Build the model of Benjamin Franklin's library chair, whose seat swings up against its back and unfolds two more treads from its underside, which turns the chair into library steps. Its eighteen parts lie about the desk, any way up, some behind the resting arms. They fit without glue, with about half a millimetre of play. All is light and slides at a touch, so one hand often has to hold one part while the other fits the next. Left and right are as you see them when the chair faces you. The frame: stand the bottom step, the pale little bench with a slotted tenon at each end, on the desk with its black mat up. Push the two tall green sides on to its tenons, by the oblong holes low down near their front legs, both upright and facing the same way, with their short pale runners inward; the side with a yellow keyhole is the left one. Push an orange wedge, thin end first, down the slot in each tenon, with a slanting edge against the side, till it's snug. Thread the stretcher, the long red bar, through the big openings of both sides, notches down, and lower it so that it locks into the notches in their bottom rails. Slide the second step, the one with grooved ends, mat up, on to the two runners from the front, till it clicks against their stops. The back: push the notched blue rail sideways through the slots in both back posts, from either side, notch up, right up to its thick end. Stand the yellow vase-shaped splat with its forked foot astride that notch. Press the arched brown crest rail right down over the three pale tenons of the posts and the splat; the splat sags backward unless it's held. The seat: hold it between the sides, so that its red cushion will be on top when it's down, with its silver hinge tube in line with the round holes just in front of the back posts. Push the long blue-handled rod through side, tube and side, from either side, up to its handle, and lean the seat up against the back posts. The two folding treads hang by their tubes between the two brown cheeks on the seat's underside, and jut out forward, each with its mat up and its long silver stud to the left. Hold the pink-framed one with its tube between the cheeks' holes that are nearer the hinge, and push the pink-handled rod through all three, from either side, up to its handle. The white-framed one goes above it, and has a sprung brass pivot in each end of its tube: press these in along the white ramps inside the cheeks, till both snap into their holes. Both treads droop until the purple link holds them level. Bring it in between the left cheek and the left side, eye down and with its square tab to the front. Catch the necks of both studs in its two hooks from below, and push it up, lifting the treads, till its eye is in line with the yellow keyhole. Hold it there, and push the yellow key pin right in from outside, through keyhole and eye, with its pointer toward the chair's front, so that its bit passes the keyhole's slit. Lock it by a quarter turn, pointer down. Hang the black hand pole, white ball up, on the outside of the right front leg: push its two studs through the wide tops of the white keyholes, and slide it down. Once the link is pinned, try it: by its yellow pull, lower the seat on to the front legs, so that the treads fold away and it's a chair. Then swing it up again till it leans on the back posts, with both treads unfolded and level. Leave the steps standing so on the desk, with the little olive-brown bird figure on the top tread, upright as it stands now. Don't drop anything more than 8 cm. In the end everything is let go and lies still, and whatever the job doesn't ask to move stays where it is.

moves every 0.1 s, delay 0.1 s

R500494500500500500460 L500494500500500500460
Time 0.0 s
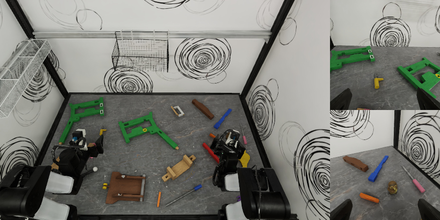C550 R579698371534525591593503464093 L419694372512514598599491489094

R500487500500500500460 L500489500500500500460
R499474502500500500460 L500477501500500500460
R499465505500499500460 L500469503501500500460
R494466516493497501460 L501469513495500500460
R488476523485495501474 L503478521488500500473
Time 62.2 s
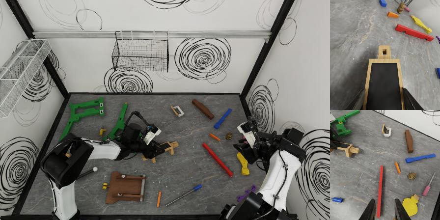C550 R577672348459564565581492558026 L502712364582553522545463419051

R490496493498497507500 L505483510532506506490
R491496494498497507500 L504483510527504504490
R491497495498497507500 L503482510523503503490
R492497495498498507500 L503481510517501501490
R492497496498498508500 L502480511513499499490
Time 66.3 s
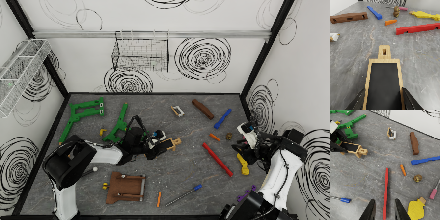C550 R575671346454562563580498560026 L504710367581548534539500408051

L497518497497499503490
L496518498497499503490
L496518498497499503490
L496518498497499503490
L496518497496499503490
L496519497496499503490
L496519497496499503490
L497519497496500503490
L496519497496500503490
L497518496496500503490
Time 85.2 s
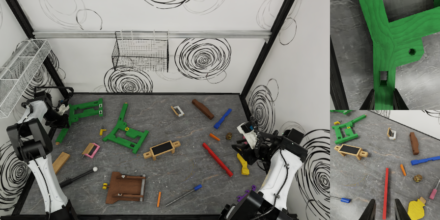C550 R575670346454562563580498560026 L368719400508598520600493495026

L498472512507500501490
L498472512508500501490
L498472513508500501490
L499473512508500501490
L498473512508500501490
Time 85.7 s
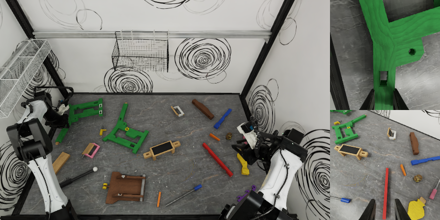C550 R575670346454562563580498560026 L368719399508598519600493495026

L498473512508500501490
L498473512508500501490
L499473512508500501490
L499473512508500501490
L499474512507500501490
L499474512507500501490
L499475512507500501490
L499477510507500500490
L500479508506500500490
L500479508506500500490
L501479509506501500490
L500479509506501500490
L500479509506500500490
L500479508506500500490
L500479509506500500490
L500479509506500500490
R496507503499496495508 L511476510506502499490
R492514507499492490508 L522474511506503498490
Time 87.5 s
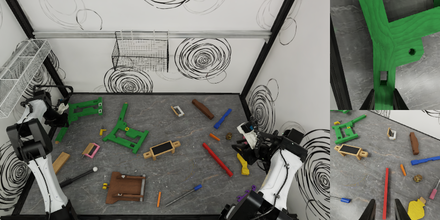C550 R575670346454562563580498560027 L368718400507598521600493495026

R485525515499486481505 L540470511506506496490
R481534521499482475500 L555465510506507495490
R476539529503480467500 L570460506505509493490
R474540537508479461500 L579457502505510491490
R466534543516480458500 L584458497504510489490
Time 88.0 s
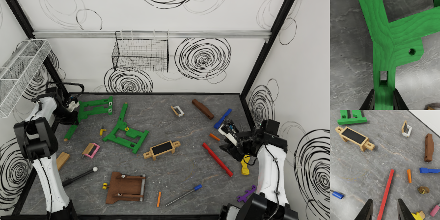C550 R563680351454573551559482579033 L385714402511597519599491486026

R461527549523482458500 L585460490502510488490
R451514548530485462500 L583462484501509488490
R444503547535488466500 L582463479500509488490
R437489538539492474500 L580463472499509488490
R434480530542495481500 L579463469499509488490
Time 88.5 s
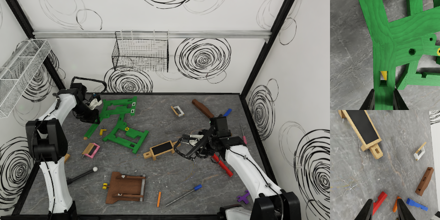C550 R538691361468577555510445583033 L417706398523596514594482472026

R434472521542498489500 L573465466499509489490
R434466516542500494500 L567466464498508489490
R438464520540501496500 L557469465498507490490
R441464524540502495500 L550471467498506490490
R449470532538504492500 L540474470498505491490
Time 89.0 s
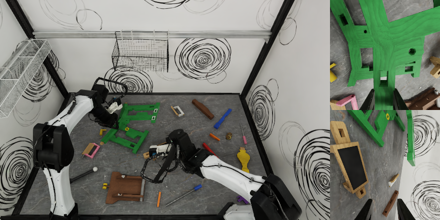C550 R507689363466555576485417554034 L445699384531595505588473460026

R453471536537505490500 L533476474498504492490
R462468539532505494500 L526478479499503492490
R470467539528506498500 L521479482500502493490
R483468534521506502500 L514480487501501493490
R490472529516505504500 L510481492501501494490
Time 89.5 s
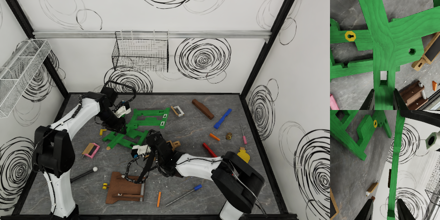C550 R490690373471537588469409528034 L454697376535594500585469457026

R496476520511505504500 L507482496502501494490
R498478514509504505500 L507483497502501495490
R501480511508505504500 L507483498502501494490
R503482510507505504500 L507483498502501494490
R503484509506505504500 L507483498502501494490
